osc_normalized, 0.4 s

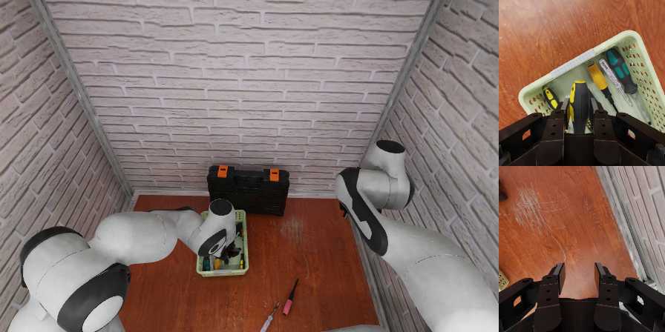R 390 -414 375, -1 -1 -100, -42 -91 1, 36. L 357 37 143, 1 1 -100, 42 91 1, 22. Camera -121 -52 1157, 69 0 -73, 2 -100 1

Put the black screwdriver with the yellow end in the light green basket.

[0.000, 0.000, 0.000, 0.000, 0.000, 0.000, 0.17, -0.004, -0.002, -0.198, 0.003, 0.011, -0.016, 1.00]
